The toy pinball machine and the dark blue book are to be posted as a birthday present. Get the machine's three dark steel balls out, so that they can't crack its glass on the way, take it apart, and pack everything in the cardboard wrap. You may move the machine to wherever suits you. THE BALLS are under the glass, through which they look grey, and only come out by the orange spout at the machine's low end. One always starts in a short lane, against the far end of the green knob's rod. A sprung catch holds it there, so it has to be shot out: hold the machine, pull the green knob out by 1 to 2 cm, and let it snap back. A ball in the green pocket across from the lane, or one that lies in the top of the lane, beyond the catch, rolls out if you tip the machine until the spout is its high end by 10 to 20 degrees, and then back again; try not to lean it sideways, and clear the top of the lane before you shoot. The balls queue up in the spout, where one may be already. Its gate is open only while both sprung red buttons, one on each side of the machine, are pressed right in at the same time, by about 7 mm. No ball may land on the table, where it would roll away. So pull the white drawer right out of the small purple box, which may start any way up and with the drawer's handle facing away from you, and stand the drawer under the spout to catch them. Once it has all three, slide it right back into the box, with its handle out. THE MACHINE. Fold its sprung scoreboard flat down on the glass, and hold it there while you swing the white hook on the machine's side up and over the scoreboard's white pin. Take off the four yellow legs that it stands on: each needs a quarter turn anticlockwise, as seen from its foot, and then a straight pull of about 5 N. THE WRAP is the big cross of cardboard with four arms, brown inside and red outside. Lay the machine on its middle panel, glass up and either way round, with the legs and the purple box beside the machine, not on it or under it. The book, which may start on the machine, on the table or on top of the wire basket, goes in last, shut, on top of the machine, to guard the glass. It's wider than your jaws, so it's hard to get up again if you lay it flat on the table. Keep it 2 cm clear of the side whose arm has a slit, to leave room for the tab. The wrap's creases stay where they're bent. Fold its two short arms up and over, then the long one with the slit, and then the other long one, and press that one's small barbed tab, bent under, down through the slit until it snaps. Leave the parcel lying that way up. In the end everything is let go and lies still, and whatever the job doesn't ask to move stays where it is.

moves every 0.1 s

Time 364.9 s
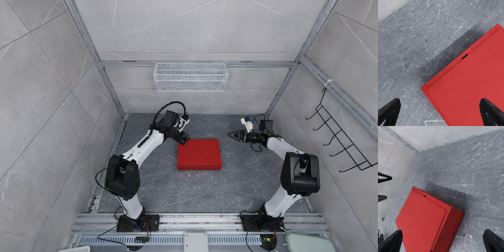C551 R563687387422542545561566544093 L490684383540579546576498435094

L499489495501504500500
L502490497501503499500
L502489499502502499500
L502489500502502499500
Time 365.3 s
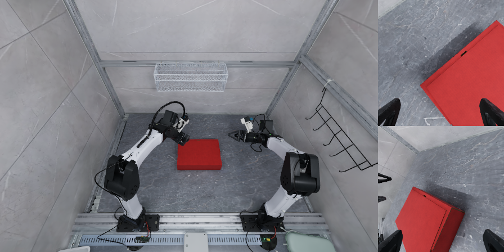C551 R563687387422542545561566544093 L490684381541580544575498434094

L502489500503502499500
L502489500503502499500
L502488500503502499500
L502488501503501499500
L502488501503501499500
L502488501
L501488501
L501489501
L501488501
L501489501
L501488501
L502488501
L502488501
L502489501
L501488501
L501488501
L501488501
L501489501
L501489501
L501489501
L501489501
L501489501
L501489501
